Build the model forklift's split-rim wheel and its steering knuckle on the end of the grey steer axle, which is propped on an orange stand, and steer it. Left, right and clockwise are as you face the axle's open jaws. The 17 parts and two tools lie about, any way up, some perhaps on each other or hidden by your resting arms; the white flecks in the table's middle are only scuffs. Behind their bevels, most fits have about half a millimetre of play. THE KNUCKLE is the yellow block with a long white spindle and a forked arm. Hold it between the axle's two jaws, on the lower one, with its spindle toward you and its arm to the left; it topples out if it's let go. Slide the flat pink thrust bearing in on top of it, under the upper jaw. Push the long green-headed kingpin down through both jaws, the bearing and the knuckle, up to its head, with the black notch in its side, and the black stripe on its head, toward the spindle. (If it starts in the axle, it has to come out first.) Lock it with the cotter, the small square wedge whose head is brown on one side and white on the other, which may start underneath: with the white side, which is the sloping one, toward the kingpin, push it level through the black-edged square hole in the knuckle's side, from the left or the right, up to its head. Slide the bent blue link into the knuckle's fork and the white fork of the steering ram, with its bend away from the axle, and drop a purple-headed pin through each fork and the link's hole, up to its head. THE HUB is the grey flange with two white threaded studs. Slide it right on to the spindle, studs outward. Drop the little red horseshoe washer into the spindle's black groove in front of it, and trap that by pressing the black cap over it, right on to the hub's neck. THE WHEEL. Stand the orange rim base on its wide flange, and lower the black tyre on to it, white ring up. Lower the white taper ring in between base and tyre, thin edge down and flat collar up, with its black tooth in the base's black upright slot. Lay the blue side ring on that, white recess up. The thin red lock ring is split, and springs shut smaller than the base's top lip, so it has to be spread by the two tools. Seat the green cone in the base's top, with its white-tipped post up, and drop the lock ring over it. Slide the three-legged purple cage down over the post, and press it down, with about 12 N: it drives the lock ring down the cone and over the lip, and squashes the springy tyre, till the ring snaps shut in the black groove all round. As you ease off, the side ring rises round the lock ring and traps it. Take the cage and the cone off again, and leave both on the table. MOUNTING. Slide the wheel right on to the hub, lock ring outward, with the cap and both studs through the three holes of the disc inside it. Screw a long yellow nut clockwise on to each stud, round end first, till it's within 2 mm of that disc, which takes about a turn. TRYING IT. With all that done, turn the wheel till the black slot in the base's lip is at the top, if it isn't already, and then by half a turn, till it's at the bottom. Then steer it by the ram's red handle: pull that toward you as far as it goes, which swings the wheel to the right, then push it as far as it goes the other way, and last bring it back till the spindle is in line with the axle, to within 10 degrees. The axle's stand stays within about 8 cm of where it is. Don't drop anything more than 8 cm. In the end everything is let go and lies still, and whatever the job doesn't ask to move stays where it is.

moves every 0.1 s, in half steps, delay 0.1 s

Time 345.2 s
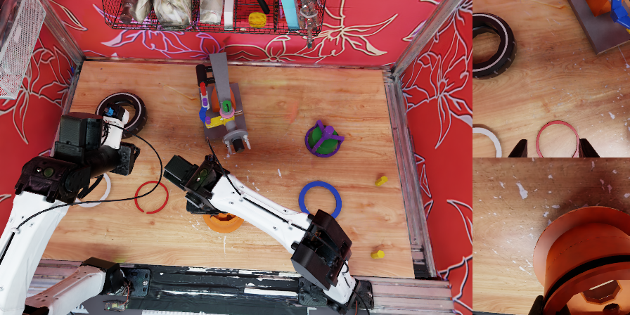C568 R482704293493600501600507499010 L436671323515580558597499476038

R522512486492504483492 L499508496
R523514487492504483492 L501508494
R520512487494504485492 L501506494
R519508488496502488492 L501504494
R514502492497500492492 L499504496
